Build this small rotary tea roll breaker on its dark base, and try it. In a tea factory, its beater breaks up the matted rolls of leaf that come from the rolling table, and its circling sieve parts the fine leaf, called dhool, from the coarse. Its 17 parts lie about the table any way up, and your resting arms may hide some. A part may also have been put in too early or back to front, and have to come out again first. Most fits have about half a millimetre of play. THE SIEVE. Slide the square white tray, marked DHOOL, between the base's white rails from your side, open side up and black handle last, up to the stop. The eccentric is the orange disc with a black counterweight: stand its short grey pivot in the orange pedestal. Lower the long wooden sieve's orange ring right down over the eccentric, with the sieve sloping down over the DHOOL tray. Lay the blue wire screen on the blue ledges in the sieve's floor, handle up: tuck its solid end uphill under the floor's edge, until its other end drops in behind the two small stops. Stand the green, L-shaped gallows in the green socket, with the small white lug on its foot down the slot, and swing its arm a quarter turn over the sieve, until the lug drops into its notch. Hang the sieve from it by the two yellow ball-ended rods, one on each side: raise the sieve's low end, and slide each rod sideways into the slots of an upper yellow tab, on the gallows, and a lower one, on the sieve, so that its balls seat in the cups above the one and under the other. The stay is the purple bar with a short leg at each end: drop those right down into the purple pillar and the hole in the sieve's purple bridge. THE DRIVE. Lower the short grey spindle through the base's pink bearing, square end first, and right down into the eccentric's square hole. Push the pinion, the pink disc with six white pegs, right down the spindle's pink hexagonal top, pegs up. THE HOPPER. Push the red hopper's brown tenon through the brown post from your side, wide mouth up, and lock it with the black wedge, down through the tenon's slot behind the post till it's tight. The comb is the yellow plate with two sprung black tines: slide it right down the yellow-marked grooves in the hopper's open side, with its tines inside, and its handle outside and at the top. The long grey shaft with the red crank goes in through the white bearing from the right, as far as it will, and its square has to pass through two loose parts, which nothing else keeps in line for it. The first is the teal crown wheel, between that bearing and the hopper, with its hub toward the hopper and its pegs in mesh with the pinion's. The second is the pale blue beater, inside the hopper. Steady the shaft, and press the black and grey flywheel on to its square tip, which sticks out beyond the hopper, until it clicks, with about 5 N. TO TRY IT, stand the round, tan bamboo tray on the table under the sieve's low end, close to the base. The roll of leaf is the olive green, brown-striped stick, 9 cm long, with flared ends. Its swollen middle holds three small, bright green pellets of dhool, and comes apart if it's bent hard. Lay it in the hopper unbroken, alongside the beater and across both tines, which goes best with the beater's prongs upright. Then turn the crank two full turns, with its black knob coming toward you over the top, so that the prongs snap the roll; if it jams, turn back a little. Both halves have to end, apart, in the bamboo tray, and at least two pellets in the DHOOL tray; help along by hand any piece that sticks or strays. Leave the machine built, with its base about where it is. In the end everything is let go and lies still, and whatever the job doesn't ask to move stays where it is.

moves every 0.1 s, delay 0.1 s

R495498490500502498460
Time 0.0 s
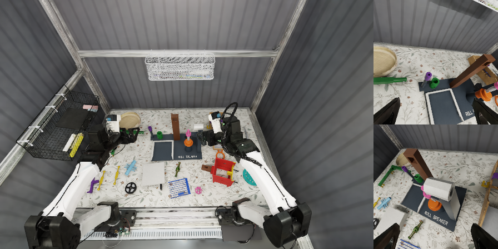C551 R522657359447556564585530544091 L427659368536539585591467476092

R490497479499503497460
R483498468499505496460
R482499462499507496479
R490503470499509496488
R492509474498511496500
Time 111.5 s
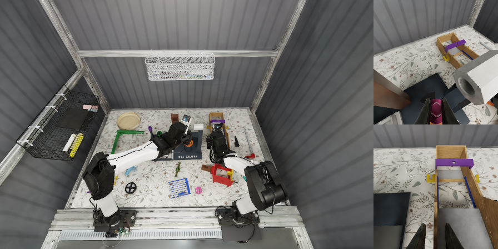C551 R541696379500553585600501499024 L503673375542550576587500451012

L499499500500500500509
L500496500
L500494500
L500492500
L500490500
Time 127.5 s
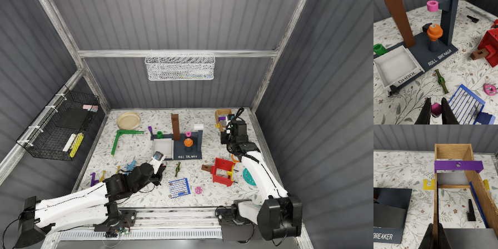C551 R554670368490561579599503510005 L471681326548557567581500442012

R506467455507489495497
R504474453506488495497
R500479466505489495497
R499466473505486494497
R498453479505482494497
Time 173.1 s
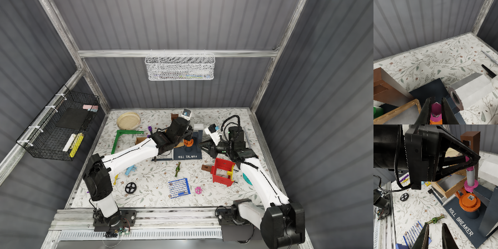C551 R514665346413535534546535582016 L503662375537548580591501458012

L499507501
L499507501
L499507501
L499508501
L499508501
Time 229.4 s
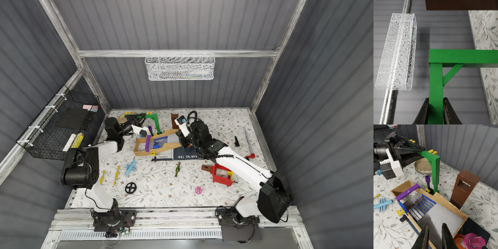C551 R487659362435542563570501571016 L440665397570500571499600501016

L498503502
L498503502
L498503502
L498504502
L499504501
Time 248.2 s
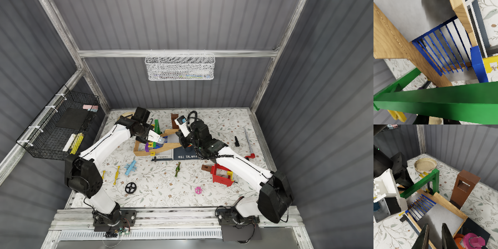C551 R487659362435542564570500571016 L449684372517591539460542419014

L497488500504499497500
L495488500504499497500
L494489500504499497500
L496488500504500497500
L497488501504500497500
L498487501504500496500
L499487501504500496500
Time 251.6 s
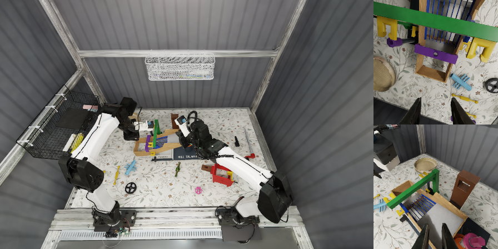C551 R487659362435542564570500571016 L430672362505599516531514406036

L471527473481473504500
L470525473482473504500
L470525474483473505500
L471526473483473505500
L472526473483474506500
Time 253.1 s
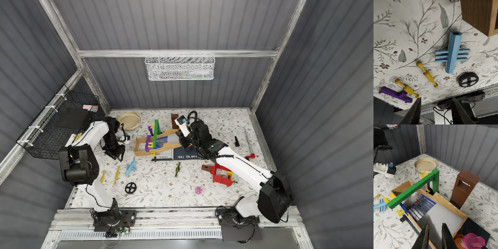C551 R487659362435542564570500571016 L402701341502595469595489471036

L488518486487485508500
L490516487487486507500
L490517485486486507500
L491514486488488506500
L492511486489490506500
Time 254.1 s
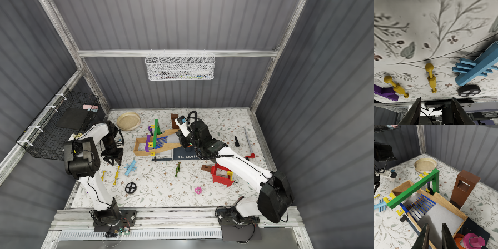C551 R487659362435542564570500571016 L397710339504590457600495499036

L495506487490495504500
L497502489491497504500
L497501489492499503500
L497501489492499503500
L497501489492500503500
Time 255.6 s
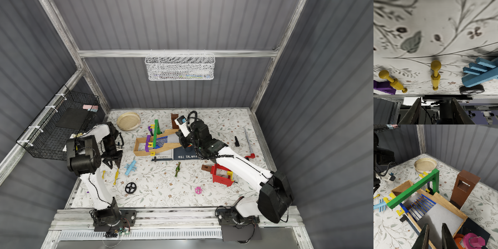C551 R487659362435542564570500571016 L396711335503586449600499504036

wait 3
L500508497
L500515494
L500518492
L500519492
L500517495503501501500
L500516496504501501500
L500514497504501501500
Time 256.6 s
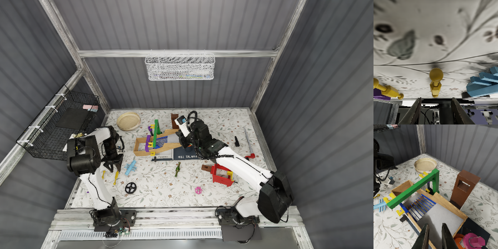C551 R487659362435542564570500571016 L396717331504585447600499505036

L499511499504501501500
L499510500504501501500
L499509499504501501500
L499508498503501501500
L498505499503501501500
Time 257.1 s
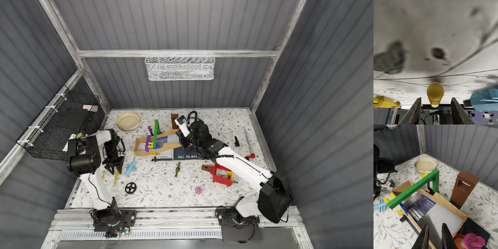C551 R487659362435542564570500571016 L396720330504585448600499505036

L498503501503501501500
L498502501503501500500
hold
hold
L499501499
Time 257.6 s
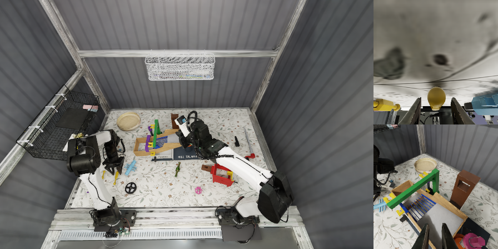C551 R487659362435542564570500571016 L396721330504586449600499505036

L499501498
L499500498
L499499498
L499499498499500501463
L499499498499500501463
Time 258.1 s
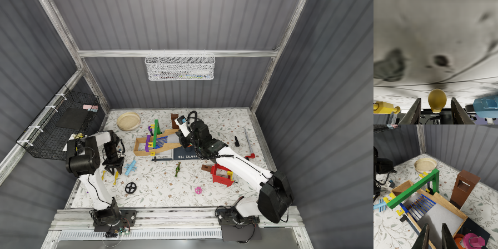C551 R487659362435542564570500571016 L396722330503587451600498504026

L499499498499500501484
L499499498499500501485
L500499498499500500485
L500499499499500500485
hold
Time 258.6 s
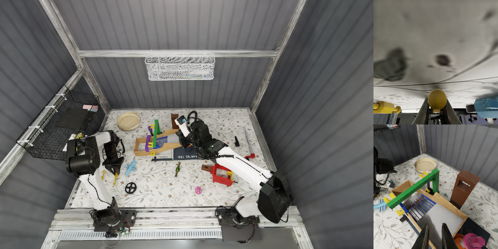C551 R487659362435542564570500571016 L395722330503587450600499503015

hold
hold
hold
hold
hold
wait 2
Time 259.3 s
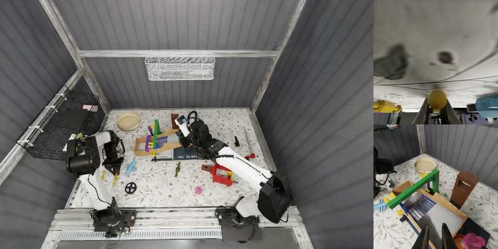C551 R487659362435542564570500571016 L395722330502586450600499503015

hold
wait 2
L500488501
L500477501
L503462512505500499490
L506451522510500498490
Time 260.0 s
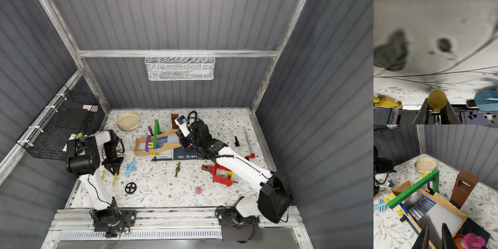C551 R487659362435542564570500571016 L395719330503586449600499503015

L511447538517501495490
L516448546521502493490
L521451551523504491490
L524453553523506490490
L525454553524507490490
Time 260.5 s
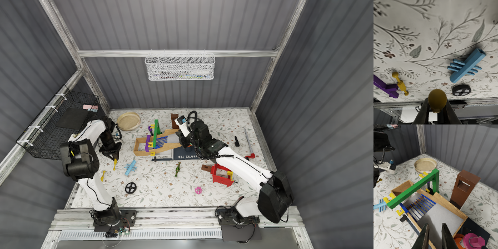C551 R487659362435542564570500571016 L399699349508596473600492502015

L525456554525507490490
L525462551525508489490
L525466551525509489490
L524472550525510490490
L524475551526510491490
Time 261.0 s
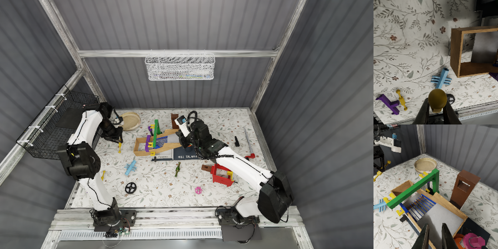C551 R487659362435542564570500571016 L406683366518598500598482491015

L520484542521509493490
L520486543523509493490
L521484546526510493490
L524484548530511492490
L526483546532512492490
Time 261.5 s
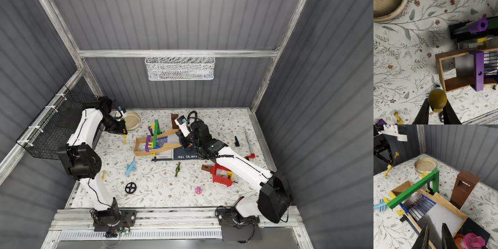C551 R487659362435542564570500571016 L412679377527595518595477479015

L525483541532513493490
L524478539533512494490
L523478536533512495490
L522480533532512495490
L521481530530511495490
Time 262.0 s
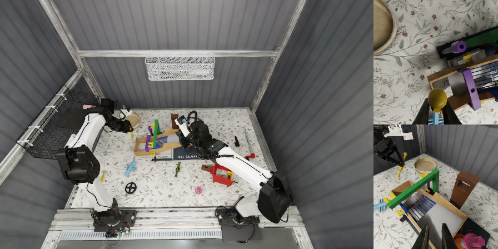C551 R487659362435542564570500571016 L419681382536587534590476465015

L520481529529511496490
L519480526528510496490
L519479524528510497490
L518479522527509497490
L517478521526509497490
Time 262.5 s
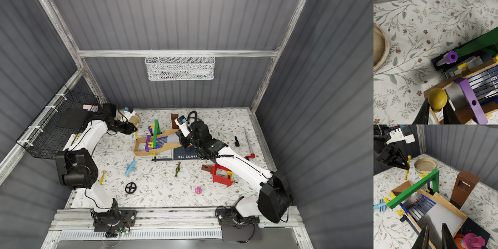C551 R487659362435542564570500571016 L423684385543579543587478455015

L516478520526509497490
L516478518525509498490
L516478516524509498490
L516478516524509498490
L516477515524509498490
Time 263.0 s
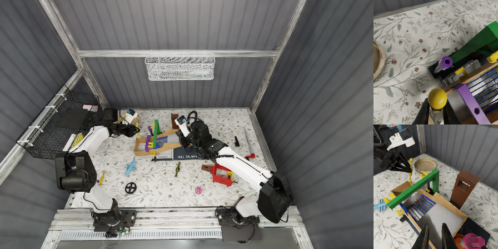C551 R487659362435542564570500571016 L427686386548571551583482447015

L515478514523508498490
L515477513523508498490
L515477513522508498490
L515479511521508499490
L515481510521508499490
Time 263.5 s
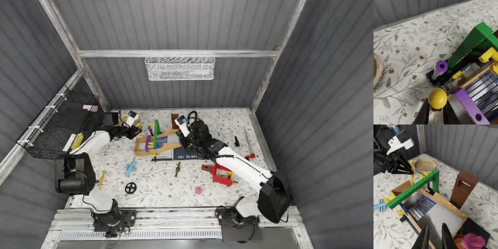C551 R487659362435542564570500571016 L429686386552565556580486442015

L515483508520508499490
L514484507519508499490
L515485506518507499490
L515485505517507499490
L517487504516507499490
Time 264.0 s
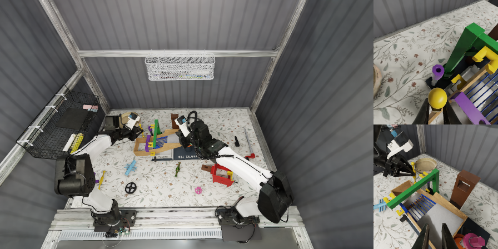C551 R487659362435542564570500571016 L431688386555558560577492437015

L519488504516507498490
L516485505515506498490
L516485505513505498490
L515485506512504499490
L516487506511504499490
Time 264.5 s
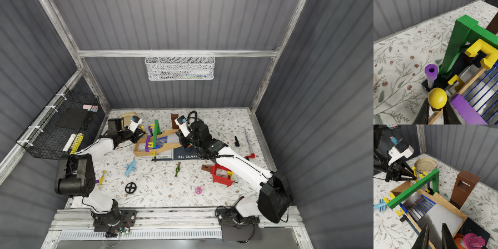C551 R487659362435542564570500571016 L434691385557556561576494435015

L515489506511503499490
L513490506510503499490
L512492507510502498490
L511492507509502498490
L510491507509501498490
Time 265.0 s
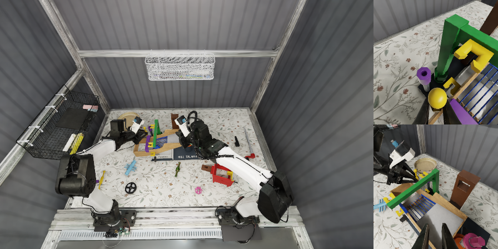C551 R487659362435542564570500571016 L437692385558554561574496433015

L508490508508501499490
L507490508508501499490
L507490508508501499490
L506490507508501499490
L505490508507501499490
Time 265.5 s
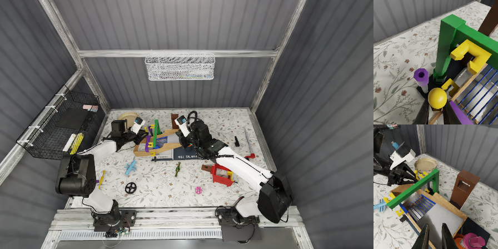C551 R487659362435542564570500571016 L438692385558553561574496433015

L502490508507501499490
L501491507506500499490
L501493505504501499490
L501496503
hold
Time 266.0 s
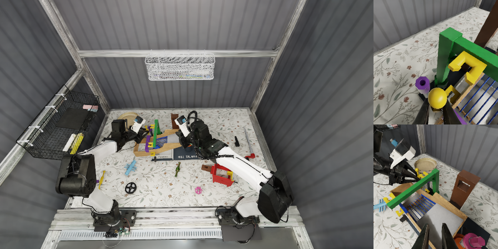C551 R487659362435542564570500571016 L439689387559549564574500432015

hold
hold
hold
hold
hold
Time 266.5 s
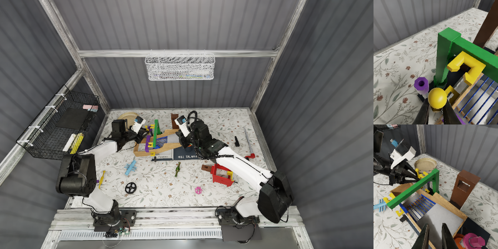C551 R487659362435542564570500571016 L440689386560549563573499432015

hold
L502501501
L505504500498500500490
L507506500
L509506500497500499490
L508505500
L507504500498499499490
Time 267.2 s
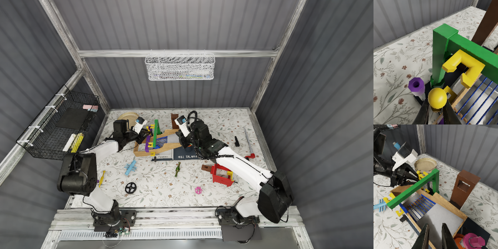C551 R487659362435542564570500571016 L442692386561550561572497431015

L506504501498499499490
L506504501
L504503502
L502501502
L500499502
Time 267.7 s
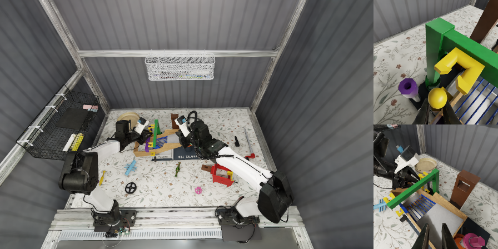C551 R487659362435542564570500571016 L444693386562551560572494430015

L500500502
L500500502
hold
hold
hold
hold
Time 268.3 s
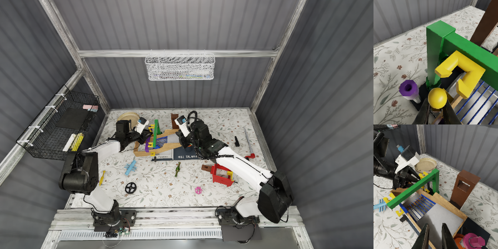C551 R487659362435542564570500571016 L444693386561550561572495431015

hold
hold
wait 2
L503501499499500498490
L505501499499500495490
L507501500499500493490
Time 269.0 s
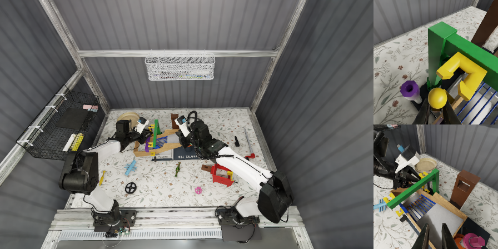C551 R487659362435542564570500571016 L444692387561550561573494432015

L509503499499500492490
L510503498499500492490
L511500498499501491490
L508497499500502490490
L506495498501503489490
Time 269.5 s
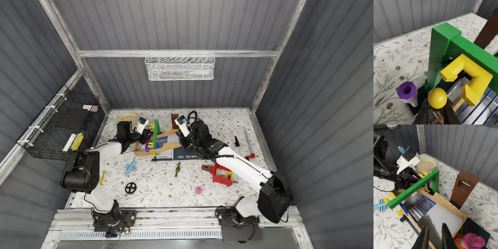C551 R487659362435542564570500571016 L445693387562546563575489434015

L504493497502504489490
L504490496502504490490
L504487497503504493490
L504484498504503495490
L504481498505503497490
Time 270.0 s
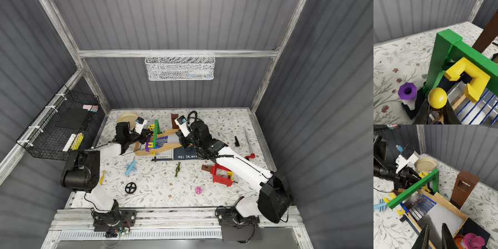C551 R487659362435542564570500571016 L446692387567540563573482434015

L502480499505502498490
L501482499505501499490
L501482499505501499490
L501482499505501499490
L501482499505501499490
L501482499505501499490
L501484499504501499490
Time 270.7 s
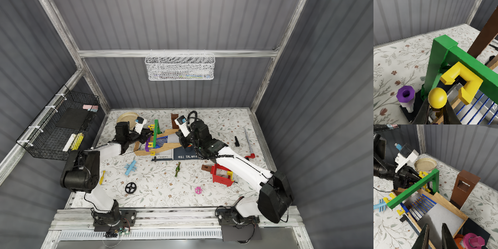C551 R487659362435542564570500571016 L446690387567538563573483434015

L500489500503501499490
L500493500
L500495500
L500495500
L500496500
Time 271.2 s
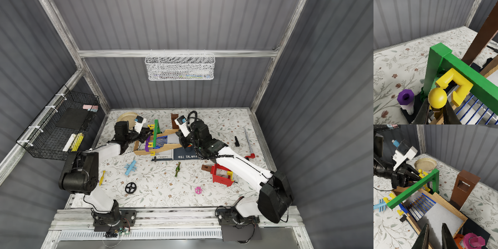C551 R487659362435542564570500571016 L446688387567537564572483433015

L500497500
hold
hold
hold
hold
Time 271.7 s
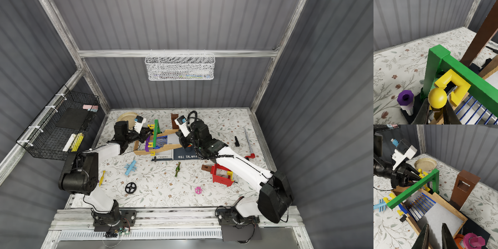C551 R487659362435542564570500571016 L446687387568537564572483433015

hold
hold
L501498500501500502490
L501498500500500503490
L502498500500500505490
L503499501500500508490
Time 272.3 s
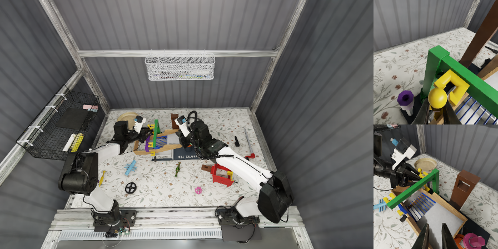C551 R487659362435542564570500571016 L446687387568536563572484432015

L504500501499499509490
L505501502499499510490
L504501502499499511490
L505501502499499511490
L504502501499499512490
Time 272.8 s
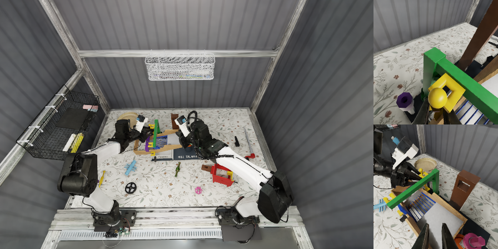C551 R487659362435542564570500571016 L447686387565542563573489432015

L504502501499499512490
L504502501499499512490
L504502501499499512490
L503502500499499510490
L502501500499499508490
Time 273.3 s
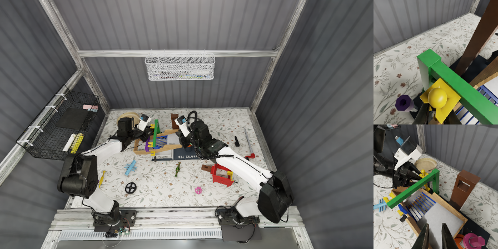C551 R487659362435542564570500571016 L449686387560549563574497432015

L501501500500500505490
L500501500499500504490
L500501500499500504490
L500502500499500504490
L500502500500499503490
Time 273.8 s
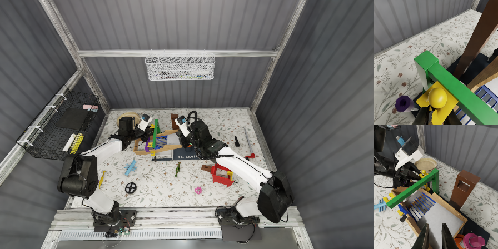C551 R487659362435542564570500571016 L449686387559551563573499432015

hold
hold
hold
hold
hold
